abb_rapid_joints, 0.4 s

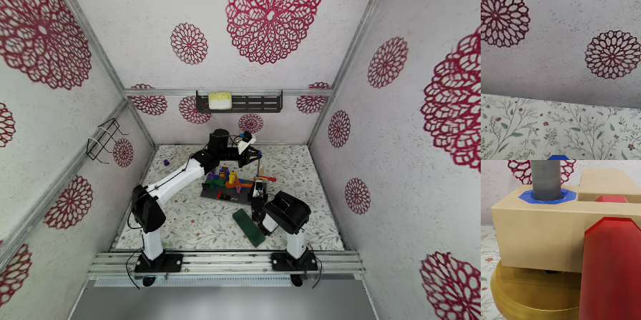R joints 42 109 19 84 46 4, 347 -155 114, 100 -6 -6, -6 -100 0, 28. L joints -40 110 107 -10 39 10, 351 -143 354, 14 -97 -21, -99 -14 -1, 15. Camera -118 -61 887, 64 -1 -77, -1 -100 0
T_ROB_R: MoveAbsJ [41.7,108.8,19.2,83.6,45.6,4.3], vmax, fine, tool0;
T_ROB_R: g_MoveTo 27.7;
T_ROB_L: MoveAbsJ [-40.2,110.1,106.5,-10.0,39.4,9.8], vmax, fine, tool0;
T_ROB_L: g_MoveTo 14.8;

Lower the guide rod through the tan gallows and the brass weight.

T_ROB_R: MoveAbsJ [41.7,108.8,19.2,83.5,45.5,4.3], vmax, fine, tool0;
T_ROB_R: g_MoveTo 0.0;
T_ROB_L: MoveAbsJ [-40.2,110.2,105.4,-9.0,39.7,9.9], vmax, fine, tool0;
T_ROB_L: g_MoveTo 0.0;
